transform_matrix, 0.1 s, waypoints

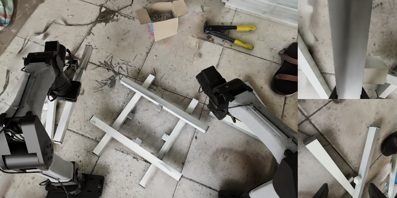R 318 -207 133, 34 -40 -85, 58 -63 52, 54. L 280 354 118, -2 -1 -100, -6 -100 1, 24. Camera -21 38 921, 38 4 -92, 11 -99 0
right matrix: 0.744 0.578 0.336 0.318 0.668 -0.627 -0.401 -0.207 -0.021 0.523 -0.852 0.133; gripper: 0.054
left matrix: 0.998 -0.062 -0.020 0.280 -0.062 -0.998 -0.007 0.354 -0.019 0.009 -1.000 0.118; gripper: 0.024

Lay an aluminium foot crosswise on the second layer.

right matrix: 0.823 0.567 0.044 0.332 0.568 -0.815 -0.116 -0.324 -0.030 0.120 -0.992 0.132
left matrix: 0.956 -0.292 0.005 0.265 -0.292 -0.956 -0.003 0.242 0.005 0.002 -1.000 0.124; gripper: 0.000
